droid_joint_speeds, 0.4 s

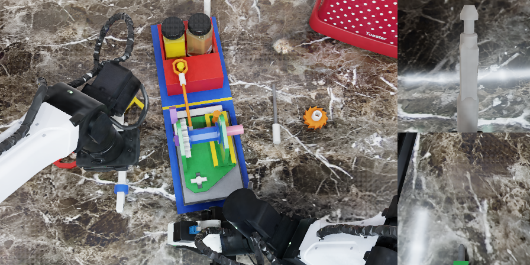R joints 61 95 20 37 -24 -19, 109 30 18, 0 83 -56, 100 1 0, 9. L joints -30 94 62 -54 5 -30, 249 142 61, 1 -12 -99, 0 -99 12, 11. Camera 1 -2 853, 36 1 -93, 0 -100 -1

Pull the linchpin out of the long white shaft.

[0.00, 0.00, 0.00, 0.00, 0.00, 0.00, 1.00, 0.01, 0.08, -0.18, 0.22, -0.01, -0.01, 1.00]
